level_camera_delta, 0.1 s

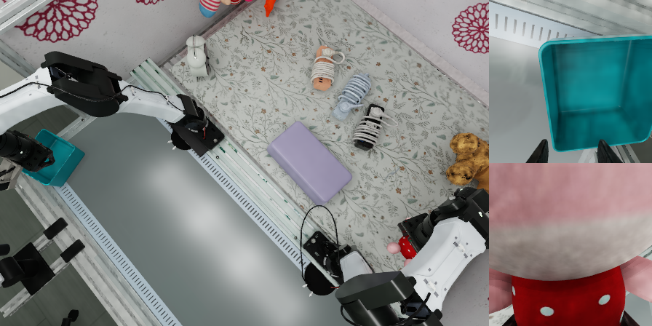R 444 745 -30, 20 93 -30, 29 -35 -89, 64. L -559 741 208, -8 99 6, -85 -10 52, 40. Camera 863, 0 97 25, 100 0 0

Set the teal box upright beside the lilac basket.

R500500500500500500460 L503510489497494494499
